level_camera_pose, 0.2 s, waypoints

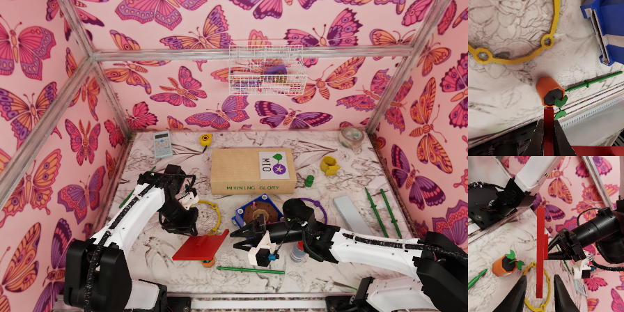R -4 688 267, -97 22 -7, -22 -76 62, 30. L -138 759 318, 35 93 -14, 92 -36 -12, 10. Camera 880, -1 77 64, 100 1 0
R499672317403522493478424562030 L466690330535593486592464488010

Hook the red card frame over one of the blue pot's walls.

R499672317403522492478425562031 L466689329536592486592463488000
